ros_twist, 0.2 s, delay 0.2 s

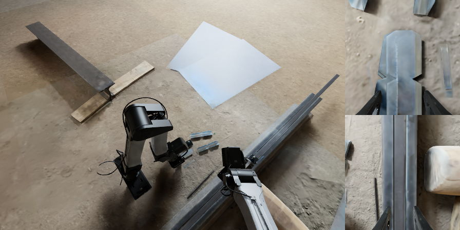R 324 17 171, 41 -2 -91, 6 -100 5, 33. L 240 280 7, 43 4 -90, -10 -99 -9, 60. Camera 12 16 902, 34 46 -82, 81 -59 0

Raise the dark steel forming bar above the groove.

right_twist: {linear: {x: 0.000, y: 0.000, z: 0.000}, angular: {x: 0.00, y: 0.00, z: 0.00}}
right_gripper: {position: 0.033}
left_twist: {linear: {x: 0.001, y: 0.002, z: 0.000}, angular: {x: 0.01, y: 0.01, z: -0.01}}
left_gripper: {position: 0.043}
